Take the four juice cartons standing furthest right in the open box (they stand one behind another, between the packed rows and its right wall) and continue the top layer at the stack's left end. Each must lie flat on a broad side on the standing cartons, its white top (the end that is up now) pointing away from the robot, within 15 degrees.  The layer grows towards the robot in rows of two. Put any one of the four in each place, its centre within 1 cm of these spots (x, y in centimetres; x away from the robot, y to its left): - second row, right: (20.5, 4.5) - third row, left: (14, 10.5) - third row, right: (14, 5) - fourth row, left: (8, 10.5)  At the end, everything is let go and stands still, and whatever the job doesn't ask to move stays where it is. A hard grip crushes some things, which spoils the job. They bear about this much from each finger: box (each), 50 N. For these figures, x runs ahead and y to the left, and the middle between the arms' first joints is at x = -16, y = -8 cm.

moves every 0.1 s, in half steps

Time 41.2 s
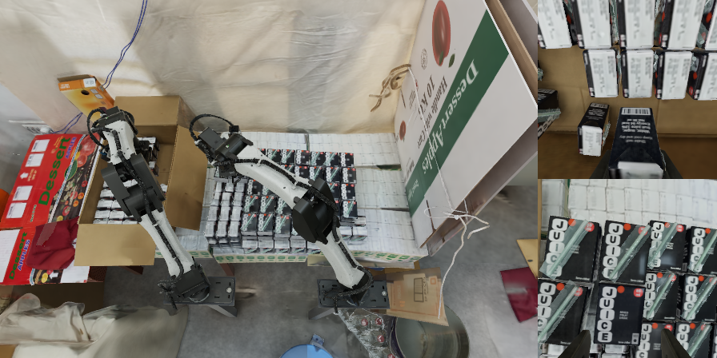C562 R473708373506588546599491505054 L389726382497600504498496600033

R506392481539474492500 L506354481512498499500
R507402473543470491500 L515358478512498497500
R500424480545468491505 L536374470511496489500
R495440487545470491505 L553390464510494483500
R490452499539476494500 L554414468508494483500
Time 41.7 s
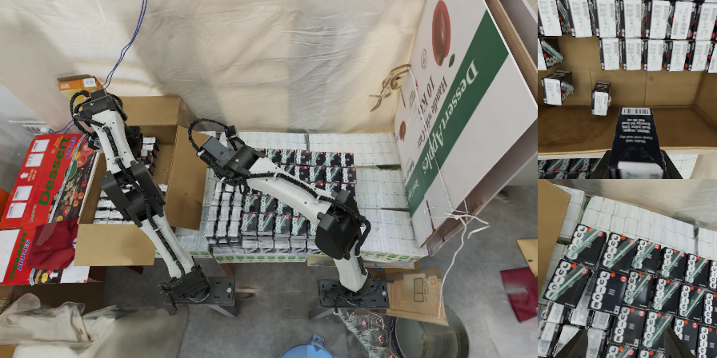C562 R477694366502578563596482520058 L392706379497599510496490599033

R488466501541476497500 L568428470509494479500
R488478499542476499500 L582438473513494475500
R489482495538478500500 L579446477513494475500
R482468496542476503506 L592454474511494471500
R480458498546476505506 L597460477510494469500
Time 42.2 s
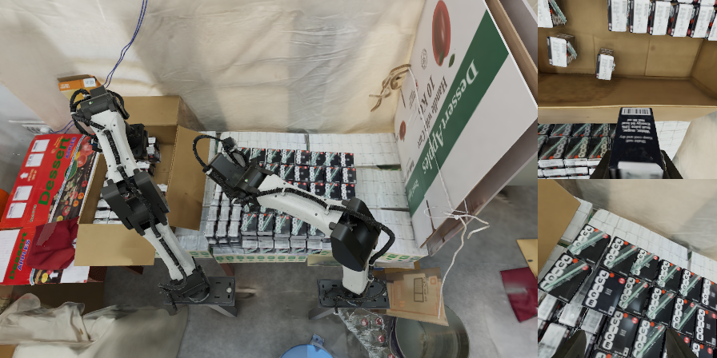C562 R478696364496568574592473530062 L403697375507599516490485598033

R484458496542478505500 L589472478506494468500
R483454494544478505500 L593470477508494467500
R483454494546476505500 L596466475508494465500
R487460492540478505500 L587468476508494469500
R485458490542478505505 L593462481508494467500
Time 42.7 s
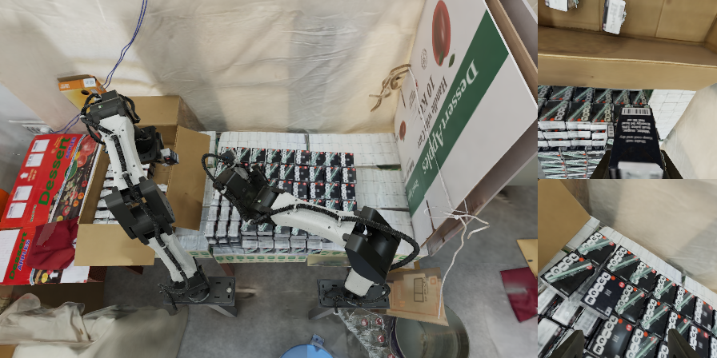C562 R478696361487554583586464537065 L417693371521596518485485598033

R483456490544478505505 L599464477506494464500
R485460488540480505500 L589468478504494466500
R487458486541478507500 L596468475502492462500
R488454484543476507500 L598468475501492460500
R490456485541478509500 L592472474500492464500
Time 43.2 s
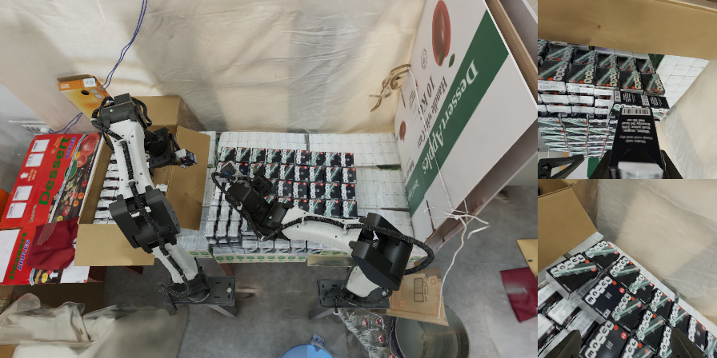C562 R479697358477541588578454542068 L432690368536591520479487597033

R486454482543476509505 L596476475494492461500
R486456480545474509505 L600480473491490459500
R488458481539478511500 L585484480490492463500
R485458474541472511500 L587490478484490462500
R481454472543468511500 L589492480483490460500
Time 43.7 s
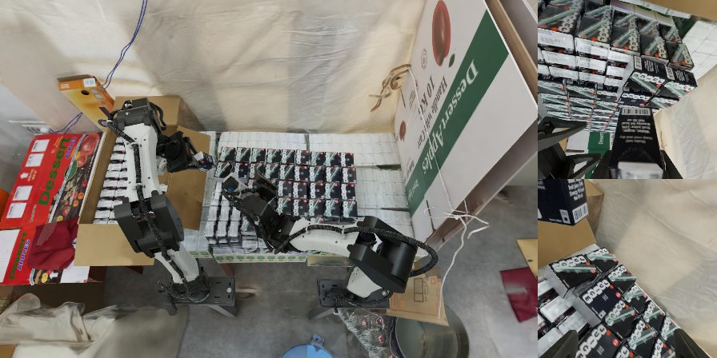C562 R480699356469527591571443541073 L446690364550586515473499596033

R483458472537472512500 L573492480486490466500
R481458472539470513506 L571492482486492466500
R481460472539470515506 L564490487490490469500
R485474470537472510500 L562492489489492471500
R485478476529478509500 L551488492493494475500
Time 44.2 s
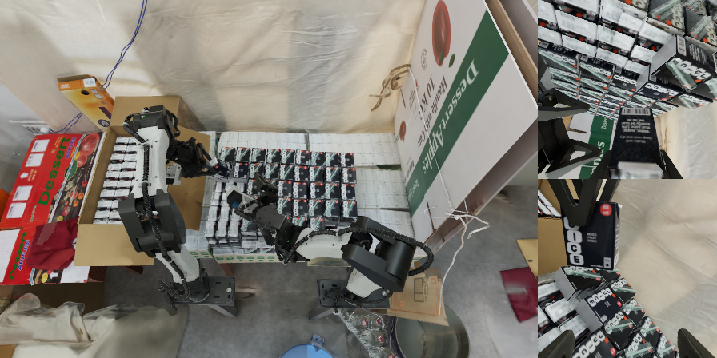C562 R480699353457513589565436541079 L456693361560580507470514594033

R486478480525480509500 L545486495497494477500
R490476481521482510500 L541488495497494477500
R494484481519484508500 L541492495495494477500
R494490483517486506500 L539488494496496479500
R494492485515486506500 L537488496496496479500
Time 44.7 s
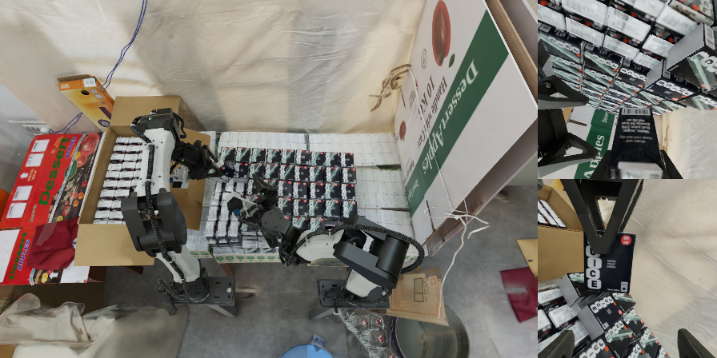C562 R478698351451506587563433539079 L461695360564577504469521593033

R496492483515486506500 L535488494496496479500
R498490484515486506500 L535490494496496479500
R498490484513488506500 L533488494496496481500
R499488488511490505500 L527484497500498482500
R499488490509492507500 L523482497502498484500
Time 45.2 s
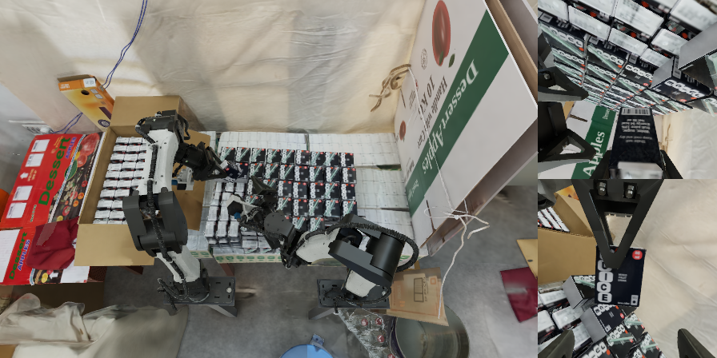C562 R478698350448503585561431539079 L463696360566575503468524592033

R501490490507492507500 L519482496502498486500
R501492490507492507500 L519484496502498486500
R501492492507494505500 L519482496502498486500
R500486496505496507500 L519482496502498486500
R500484498505498507500 L517484496501500488500
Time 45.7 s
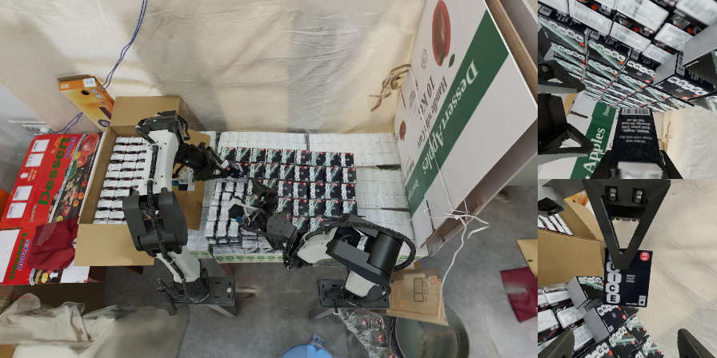C562 R478698349445501584560431540079 L464695360569573503468525591033

R500486500503500506500 L512486497503500490500
R502492500 L508492499
L502496498
hold
R500504500
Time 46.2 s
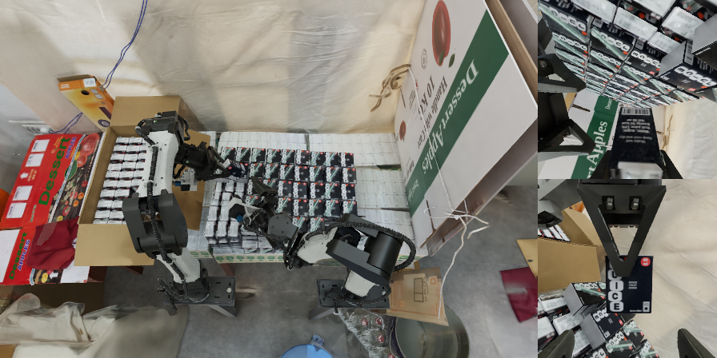C562 R478697349445498583562432539079 L466693360571570504469526592033

R500504500
R500504500
R500504500
R500504500
R500504500
R500504500
R502504500
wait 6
R492496515
R485486528
R475480539
R469472543
R468476536
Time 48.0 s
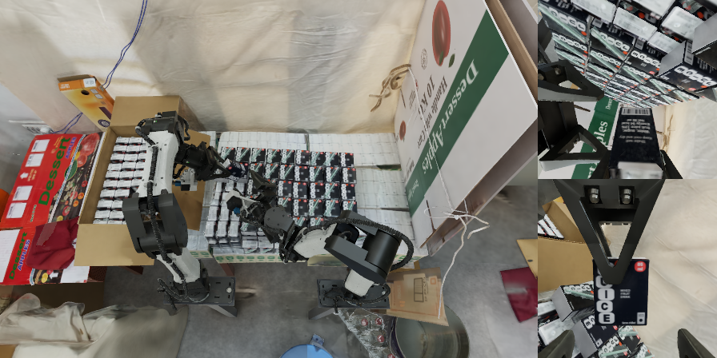C562 R476696354448499585562432538079 L466693360571570504470526592033

R473484523
R474488519500494502500
R474488517502494504500
R474486519502494504500
R474482519502496504500
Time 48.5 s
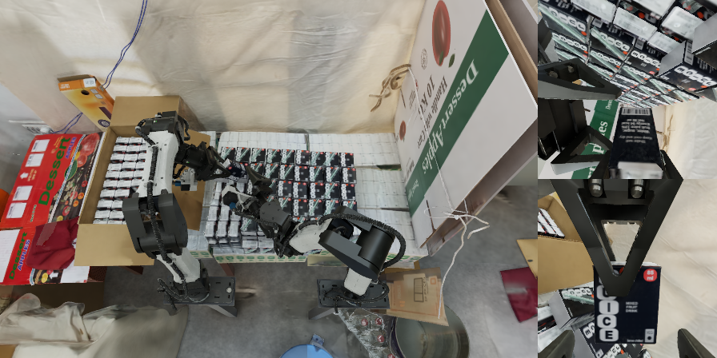C562 R474697357447501585561431539079 L466693360571570504470526592033

R478478514501496506500
R476480513503496506500
R476486513501496506500
R478486514501496506500
R483478510503496506500
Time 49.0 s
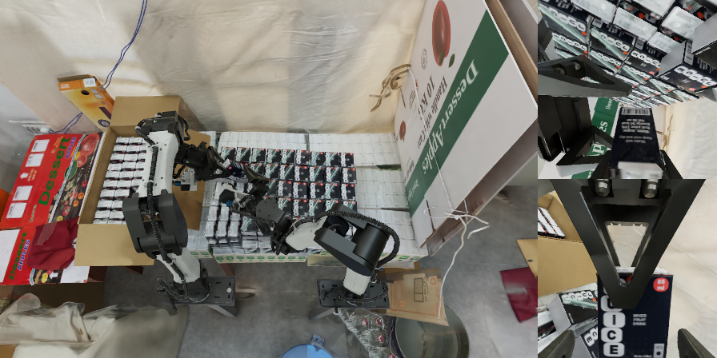C562 R472698359447501585561431539079 L466693360571570504470526592033

R487476509503496506495
R487476507503496506495
R487478507503496506494
R487478507503496506494
R489482505503496506494
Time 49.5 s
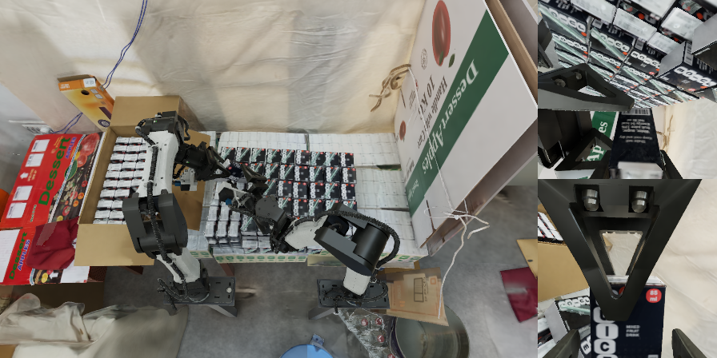C562 R471696360447500584562431539069 L466694359571570504469525592033

R494490503502496504494
R496496500500498502494
R498494500500498502494
R498496500500500502494
R500496500500500502494
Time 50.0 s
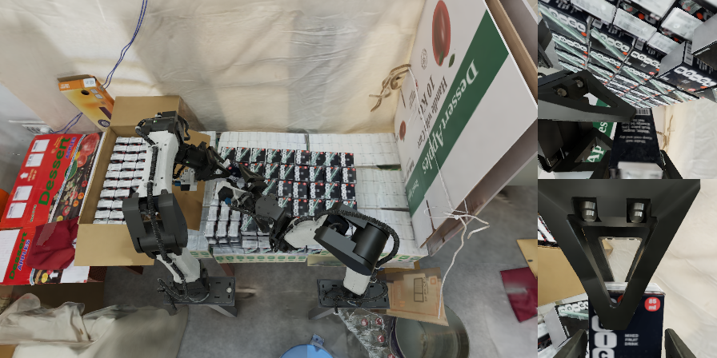C562 R470695360445499584561431539058 L466694359571570504469525592033

R500498500500500502494
R500498500500500502494
R500498500500500502494
R500498500500500502494
R502498500500500502494
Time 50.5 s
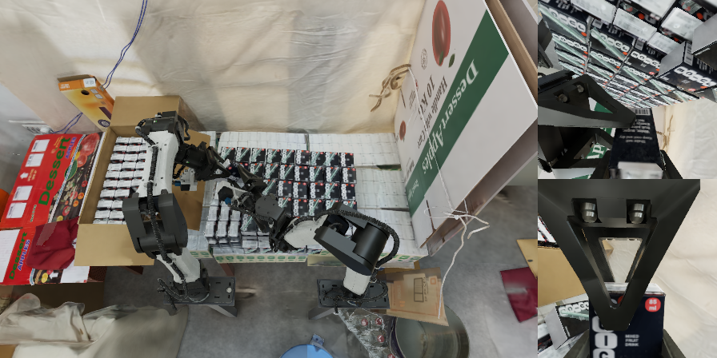C562 R470695360445499584561432540048 L466694359571570504469525592033

R502498500500502502494
R502498500500502502495
R502498500500502502495
R502498500500502502507
hold
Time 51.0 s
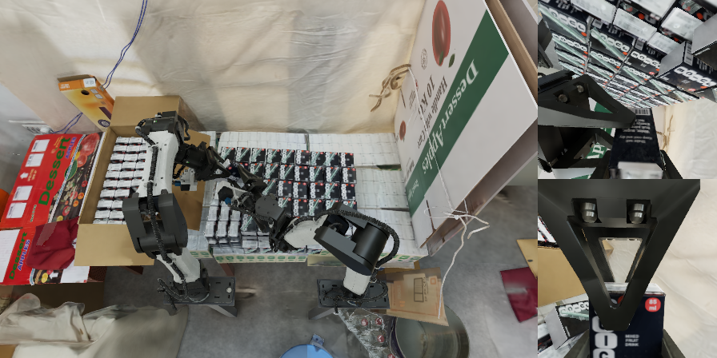C562 R470695360445499584561432540048 L466694359571570504469525592033

hold
hold
L500500500500500500517
L500500500500500500517
L502500500500500500511
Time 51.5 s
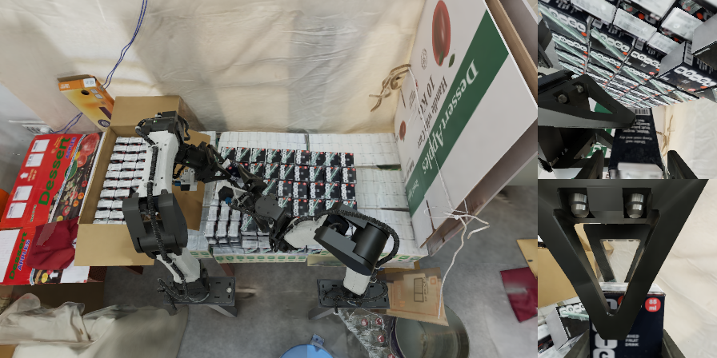C562 R470695360445499584562433540048 L466694359571570504469525592049

hold
hold
hold
L488490501504500502500
L478480499510500503500
R500500500496504500500 L454468501519502508500
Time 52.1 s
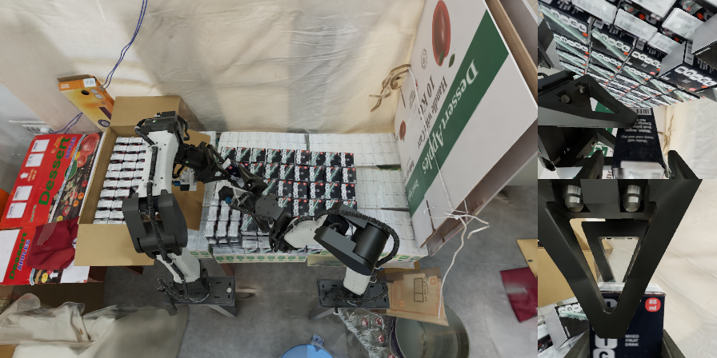C562 R470695360446499584563433540048 L465693359571570505470525592050

R500502498488508501500 L429458504531504514500
R500506498475516505500 L413474506533510524500
R496506496465524508500 L409496503531516532500
R497502490458528511500 L411520504524522537500
R503498488454530513500 L407532507520522539500
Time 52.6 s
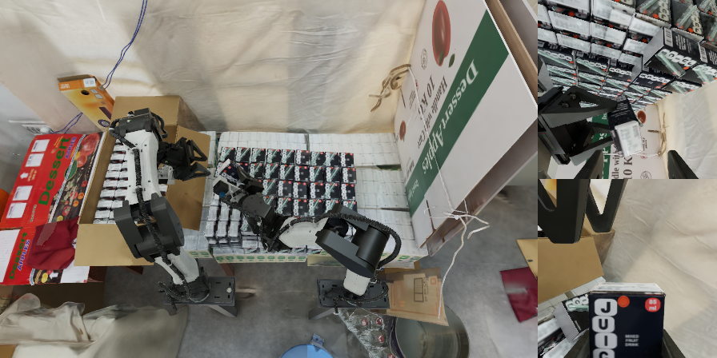C562 R469698360456512589569441542048 L450690361562577515472504596050

R511500489452534513500 L404540513515524540512
R515508490450536512500 L400546514510522539512
R518516486450536510500 L399550516504522537506
R520522482449534508500 L397550516502522536500
R524524481449534506500 L397548516500524536500
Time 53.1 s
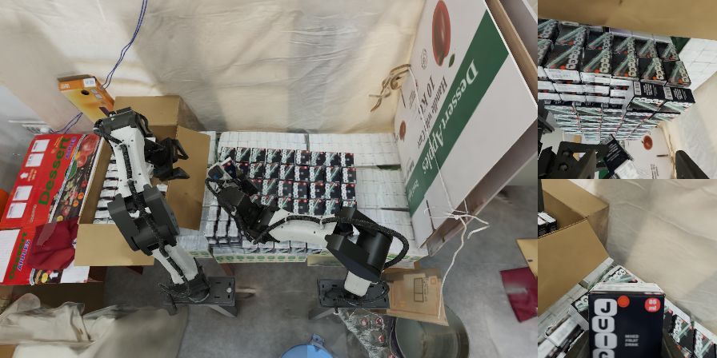C562 R467697361471533590582461541048 L433696363547587514484493598061

R525526479449534504500 L398548512498524536500
R525534477447536502500 L398552512494524534500
R523548475446534498500 L396554510492524531500
R527556475457526491500 L421544507493518523500
R530558471457524491500 L425550503491518521500
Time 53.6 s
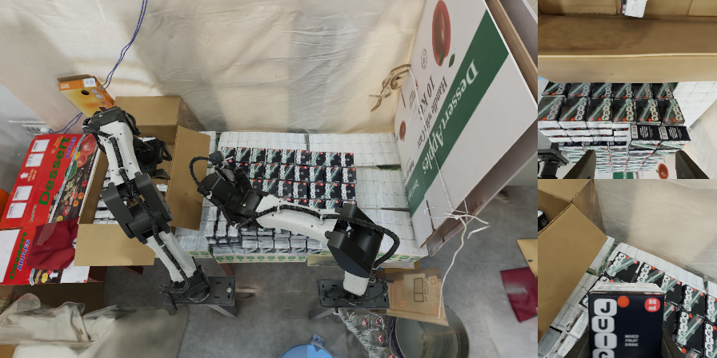C562 R467697361484552584592478532048 L418703366535593508497493600061

R528554469453524492500 L423554505490518521500
R519540474462518496500 L435546508492516517500
R521536474460520497500 L431558508490514517500
R529540475458522495500 L433560508492516517500
R525536479460520493500 L436554513494514517500
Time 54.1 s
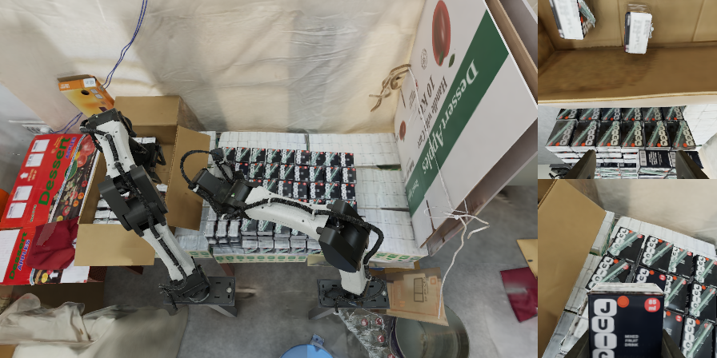C562 R465700358489567574596489525048 L410711366530596500506498600061

R527536477463518492500 L438556513496512516500
R535536478465518490500 L442552515498510516500
R535534480467516490500 L444548518498510516500
R532530482471514491500 L448546518498508514500
R532528482473512489500 L452542517500508514500
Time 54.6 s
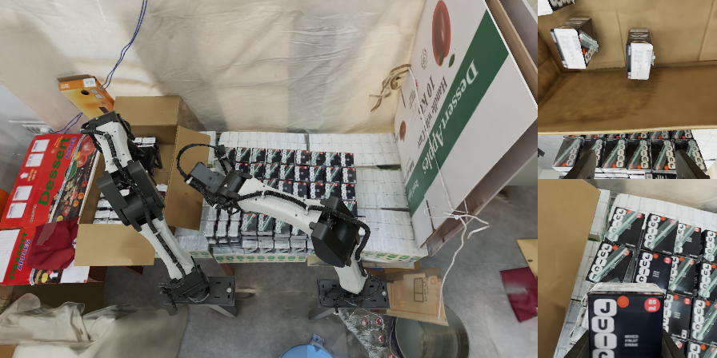C562 R465702357493576564598495517048 L405717367526596496511501599061

R530526483477510489500 L456538515501506512500
R528528481467516490500 L460530511501504512500
R529532479459522493500 L465528510499502510500
R529534477450528496500 L469526510499502508500
R538542470442530495500 L471524511499500508500
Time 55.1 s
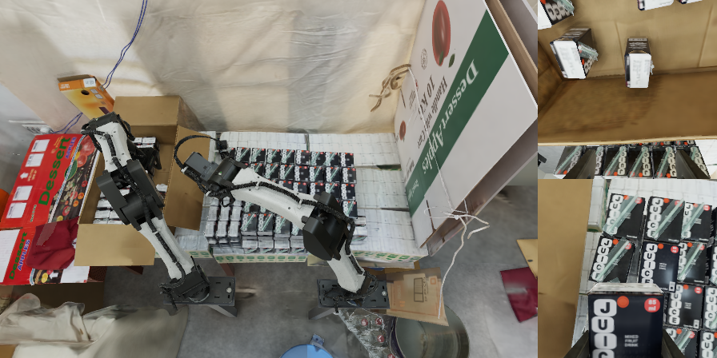C562 R464704358494585552600503507048 L404719367525597495513501599061

R540538466453522490500 L471522511499500508500
R542532465465514486500 L471522509501500508500
R541526462476506483500 L475518507501500508500
R536520468482504484500 L483512506
R531516473484502486500 L492508503
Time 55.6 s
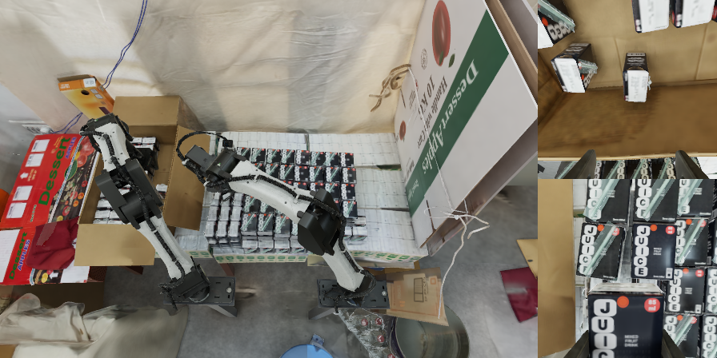C562 R465706357496591542600504499048 L400721368521598496513502599061

R529516475485502486500 L498504502
R527514479487500486500
R524512483491500489500
R518508488493500491500
R513504491497500494500
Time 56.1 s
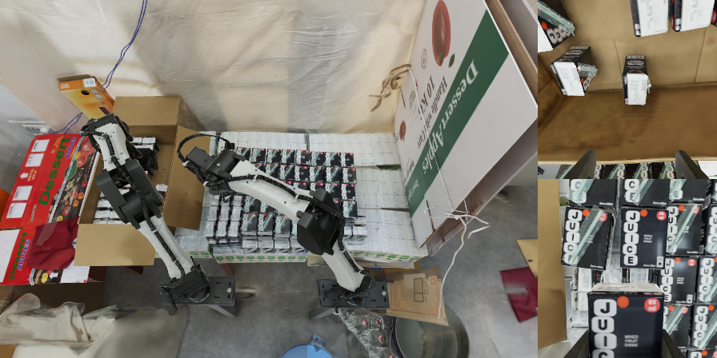C562 R468707355501593537600500499048 L400721368521598496513502599061

R509504495
R502502498
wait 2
R500520504498502500500 L504518498
R498540504498506500500 L506538497
R497554508496508500500 L511568495
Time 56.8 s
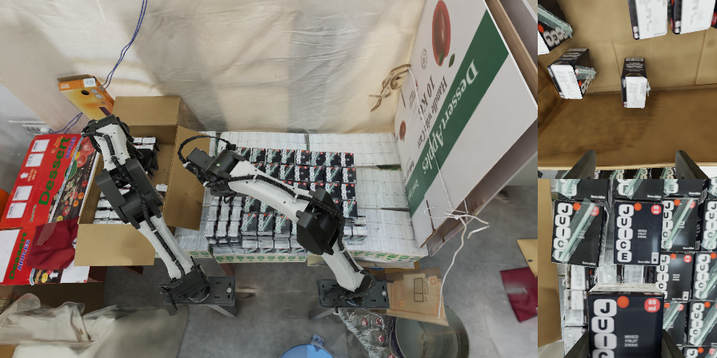C562 R469710354503593536600498497048 L400724368521598495513502599061

R497562510496508500500 L513584491
R492546513498506504500 L508564497
R492536513499504506500 L505556505
R490530513501504506500 L503554506
R493526509501502506500 L506548503
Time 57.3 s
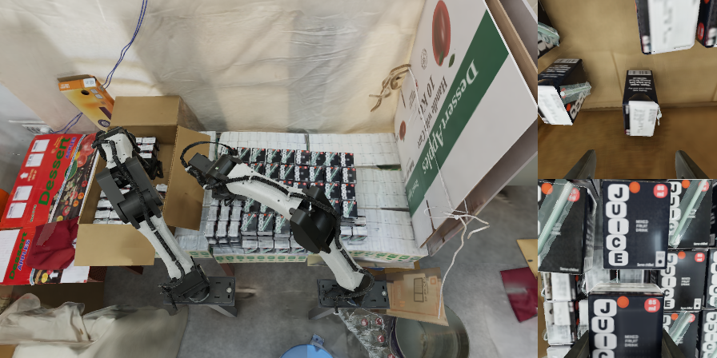C562 R469717354506594533600496495048 L400735367520598496513502599061

R493524509 L508546501
R495524509 L508542501
R495518509 L508534497
R499516512 L511534495
R501512512 L511532495
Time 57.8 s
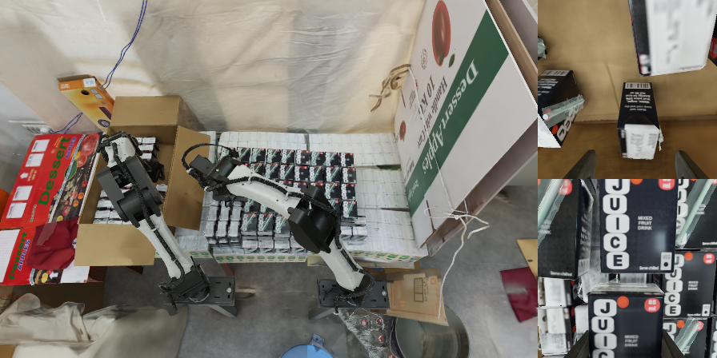C562 R469720355505594533600496494048 L400740368520598497513501599061

R503510512 L511532495
R505508511 L510534497
R505506509 L510534497
R505504507 L510530497
R503504508 L511524495
